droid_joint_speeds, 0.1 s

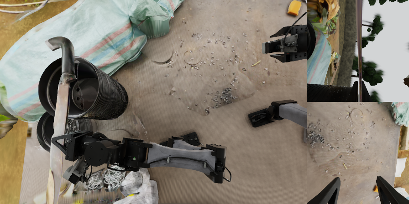R joints -12 68 86 -84 -22 -89, 240 -212 297, 44 30 -85, 90 -20 39, 61. L joints 64 58 69 -7 1 -100, 157 552 455, 45 89 4, -17 4 98, 4. Camera 75 188 944, 19 10 -98, -31 -94 -16

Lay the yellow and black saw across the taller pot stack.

[0.00, 0.00, 0.00, 0.00, 0.00, 0.00, 0.32, 0.01, 0.00, 0.02, -0.01, 0.00, 0.00, 1.00]
